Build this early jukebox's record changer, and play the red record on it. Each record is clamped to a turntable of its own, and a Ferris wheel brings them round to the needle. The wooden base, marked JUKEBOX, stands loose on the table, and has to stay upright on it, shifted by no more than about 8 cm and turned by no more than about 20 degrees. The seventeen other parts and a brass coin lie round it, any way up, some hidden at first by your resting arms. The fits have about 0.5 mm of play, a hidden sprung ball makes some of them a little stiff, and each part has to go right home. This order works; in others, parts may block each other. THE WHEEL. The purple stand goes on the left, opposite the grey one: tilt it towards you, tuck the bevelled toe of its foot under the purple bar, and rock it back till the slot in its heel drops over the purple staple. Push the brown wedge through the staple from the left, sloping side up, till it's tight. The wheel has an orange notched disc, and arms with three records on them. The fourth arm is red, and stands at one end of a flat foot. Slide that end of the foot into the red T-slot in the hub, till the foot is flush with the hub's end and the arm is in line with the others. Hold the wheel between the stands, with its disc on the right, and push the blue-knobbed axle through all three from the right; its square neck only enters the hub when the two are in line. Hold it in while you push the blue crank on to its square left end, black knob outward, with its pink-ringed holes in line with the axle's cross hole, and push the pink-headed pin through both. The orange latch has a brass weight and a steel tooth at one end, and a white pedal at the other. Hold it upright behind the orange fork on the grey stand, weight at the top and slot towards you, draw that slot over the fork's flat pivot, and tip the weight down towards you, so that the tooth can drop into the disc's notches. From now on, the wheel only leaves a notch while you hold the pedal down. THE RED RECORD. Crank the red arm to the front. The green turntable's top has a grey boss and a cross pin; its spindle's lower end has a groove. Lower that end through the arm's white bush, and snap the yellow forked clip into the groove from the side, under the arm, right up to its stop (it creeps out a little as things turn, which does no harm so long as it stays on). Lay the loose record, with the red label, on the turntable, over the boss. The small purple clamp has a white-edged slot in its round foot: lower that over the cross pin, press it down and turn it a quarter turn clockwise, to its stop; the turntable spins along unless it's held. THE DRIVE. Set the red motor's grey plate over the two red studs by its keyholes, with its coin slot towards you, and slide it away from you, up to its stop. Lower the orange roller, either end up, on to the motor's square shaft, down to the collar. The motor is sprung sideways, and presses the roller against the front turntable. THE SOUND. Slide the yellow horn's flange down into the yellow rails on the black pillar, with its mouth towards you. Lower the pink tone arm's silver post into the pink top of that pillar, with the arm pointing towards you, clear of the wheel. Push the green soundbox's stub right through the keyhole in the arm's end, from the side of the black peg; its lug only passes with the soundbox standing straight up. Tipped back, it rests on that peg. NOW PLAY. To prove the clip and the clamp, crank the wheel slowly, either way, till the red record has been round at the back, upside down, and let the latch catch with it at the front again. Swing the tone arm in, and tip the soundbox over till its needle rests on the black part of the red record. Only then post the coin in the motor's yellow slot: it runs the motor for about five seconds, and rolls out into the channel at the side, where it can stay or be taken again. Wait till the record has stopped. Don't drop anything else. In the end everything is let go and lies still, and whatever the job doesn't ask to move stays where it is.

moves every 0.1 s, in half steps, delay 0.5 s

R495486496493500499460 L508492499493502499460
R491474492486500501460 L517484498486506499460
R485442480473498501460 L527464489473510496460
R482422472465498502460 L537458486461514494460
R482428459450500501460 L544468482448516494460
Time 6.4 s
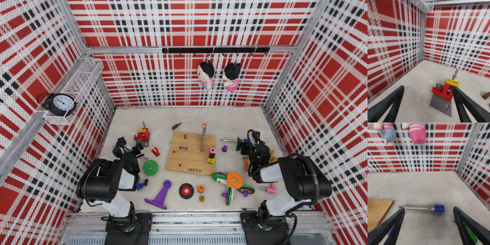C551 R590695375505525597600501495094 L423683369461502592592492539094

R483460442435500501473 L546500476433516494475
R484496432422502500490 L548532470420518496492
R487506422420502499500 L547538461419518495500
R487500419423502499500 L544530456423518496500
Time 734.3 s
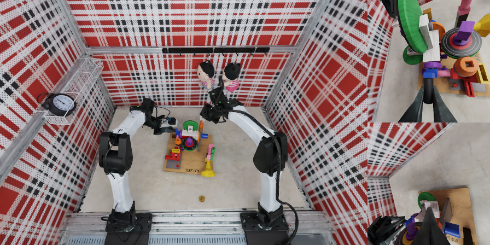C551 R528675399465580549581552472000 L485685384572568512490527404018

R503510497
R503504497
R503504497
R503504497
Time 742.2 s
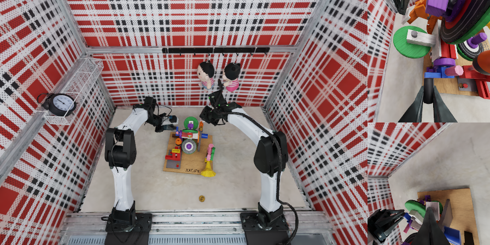C551 R528679399464579549580553473000 L485689391572569512489528404018

L500556487490500500500
L500558484487500500500
L501556483487500500500
L501554480487500500500
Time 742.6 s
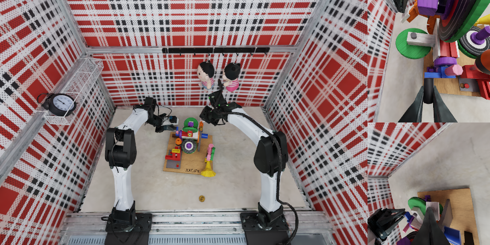C551 R528679399464579549580553473000 L485690391572569512489528405018

L499556476486500499500
L500552474486500499500
L500546472486502499500
L501542470486502499500
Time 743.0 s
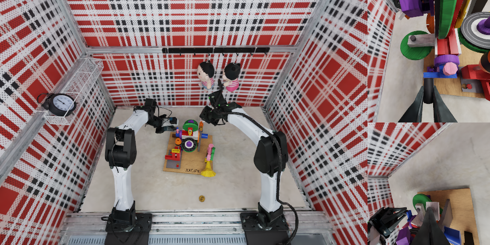C551 R528679399464579549580553473000 L485693392572568513489530405018

L503536468487502497500
L504532470490502497500
L506524471493502496500
L505518475495502496500
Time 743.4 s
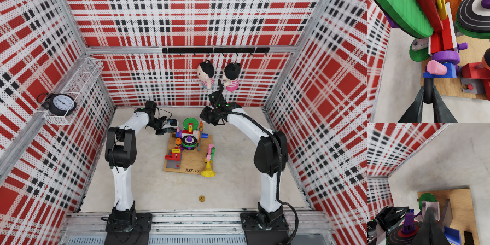C551 R528679399464579549580553473000 L485696391571569513489529405018

L505512478
L505510478
L505508478
L506508477499502494500
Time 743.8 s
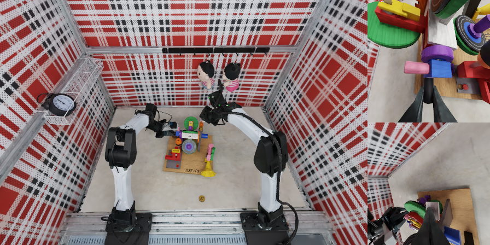C551 R528679399464579549580553473000 L485700388571570509489524404018

L506506477
L506504471497502495500
L506504474495502496500
L506504477494502495500
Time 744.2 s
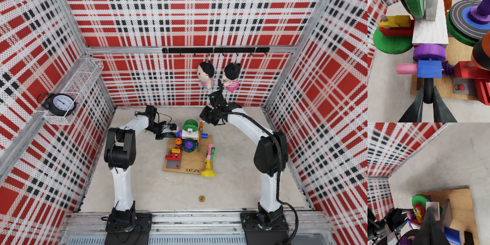C551 R528679399464579549580553473000 L485701385571569509489525404018

L508504478494502495500
L508504478494502495500
L508504478494502495500
L508504478493502496500
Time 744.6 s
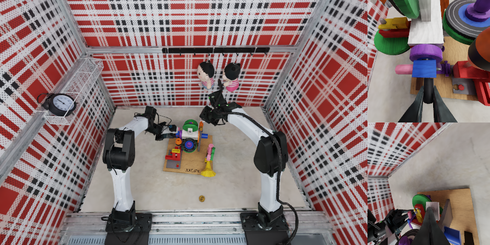C551 R528679399464579549580553473000 L484701385572569511489527404018

L507504479493502496500
L507504482493502496500
L506504484493502496500
L505504488493500496500
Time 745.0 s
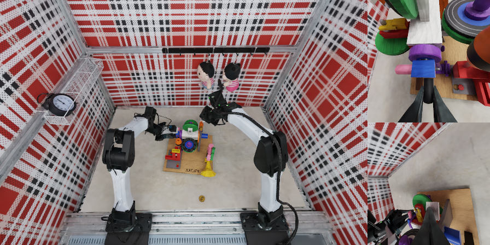C551 R528679399464579549580553473000 L484701385572569512489528405018

L504504493
L502504494
L501504496
L501504496
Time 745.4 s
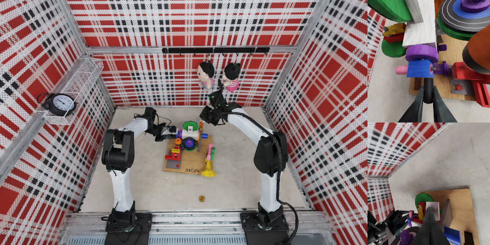C551 R528679399464579549580553473000 L484701383572569511489527404018

L501504496
L501504496
L500504497
L501504498
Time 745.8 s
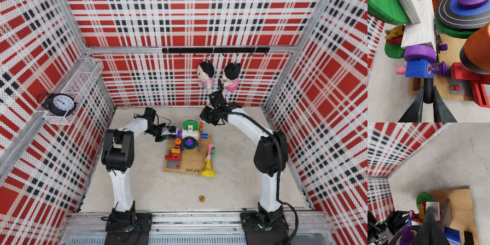C551 R528679399464579549580553473000 L484701383572568510489526404018

hold
hold
hold
hold
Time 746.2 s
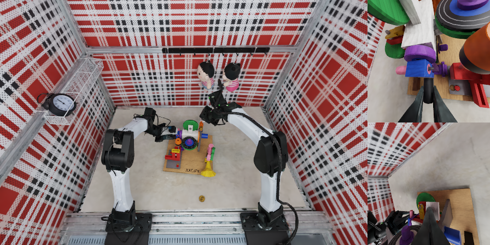C551 R528679399464579549580553473000 L484701383573568510490525404018

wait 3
L499502494502502501500
L498502493
L499500489
L500500484500502500500
L500498482
L499496479
L498494480
L498492483
L497490487505500504500
L497488487506500502500
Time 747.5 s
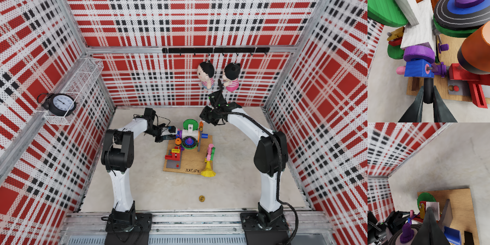C551 R528679399464579549580553473000 L484701382573567510490525404018

L498486490507502504500
L498486490507502504500
L498484493507502504500
L498482493507502504500
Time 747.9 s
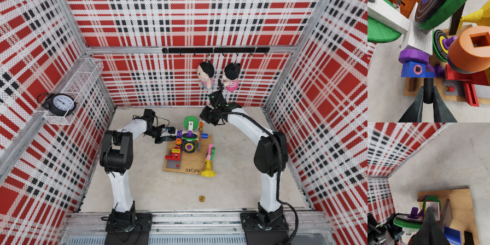C551 R528679399464579549580553473000 L485700379574566508490523403018

L498478493507502504500
L498476493507502504500
L498474493510502503500
L497472495510502503500
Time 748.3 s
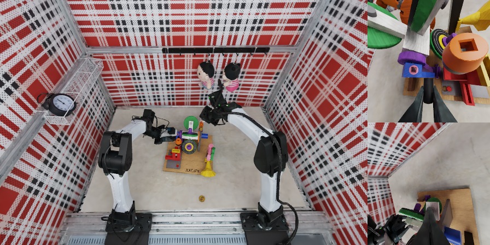C551 R528679399464579549580553473000 L484699378575566509490524403018

L498470496510502503500
L498470499510502503500
L499468502510500503500
L499466502513500503500
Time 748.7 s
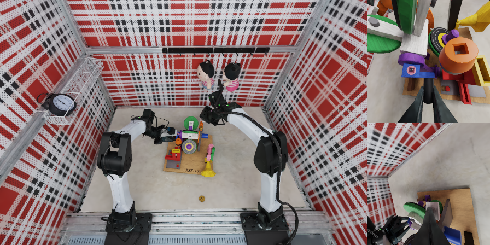C551 R528679399464579549580553473000 L484698377575566508490523403018

L497464503513500503500
L498462506513500503500
L498462509513502503500
L498462509513500503500
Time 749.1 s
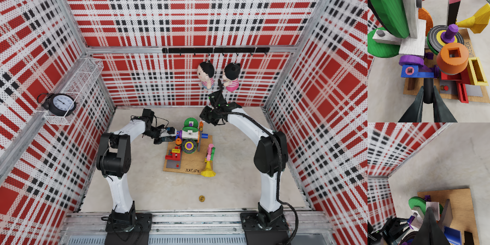C551 R528679399464579549580553473000 L484696376575566509490524403018

L498458512513500503500
L497456513515500504500
L497452516515500504500
L498450519516500503500
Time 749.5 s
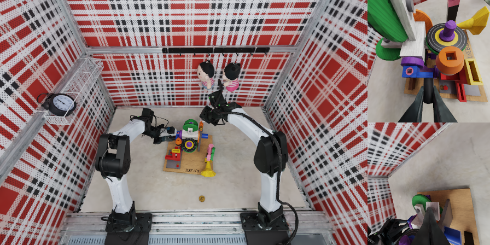C551 R528679399464579549580553473000 L484695376575566509490524403018

L498450522516500503500
L498448524517500501500
L498448527519500502500
L497450532519500502500
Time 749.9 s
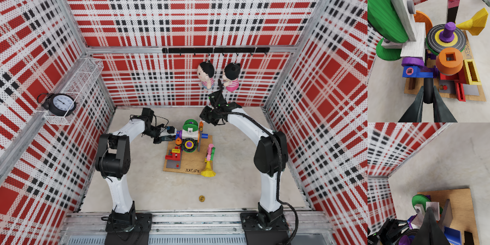C551 R528679399464579549580553473000 L484694376574566509490523403018

L497456532520500501500
L499460530520500501500
L498468527520500501500
L498470527520500501500
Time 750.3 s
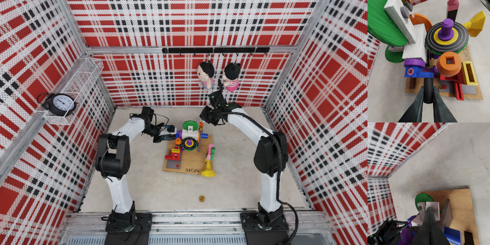C551 R528679399464579549580553473000 L484692376574567508490522403018

L498470527520500501500
L498470527520500501500
L498470527519500502500
L498474524519500502500
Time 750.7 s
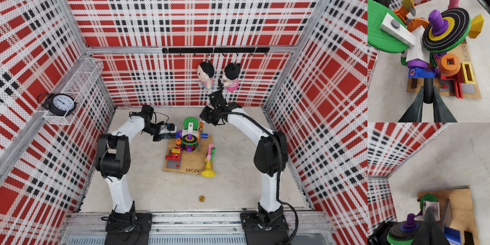C551 R528679399464579549580553473000 L484690376574567508490522403018

L496478520516500503500
L496486515512500502500
L498490512509500502500
L499494507507500501500
